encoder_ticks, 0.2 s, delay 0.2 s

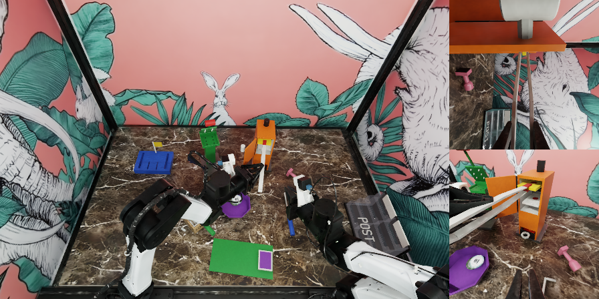R joints 28 61 13 34 7 1, 302 -159 161, 90 36 -25, 37 -93 0, 8. L joints -41 112 49 65 10 -89, 370 -67 187, 61 -79 2, -2 1 100, 21. Camera -129 65 887, 64 -1 -77, 0 -100 2
2369,2742,2197,2432,2124,2063,8,1583,3327,2608,2784,2164,1034,21

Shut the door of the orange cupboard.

2369,2742,2197,2432,2124,2063,8,1580,3323,2606,2775,2157,1031,9
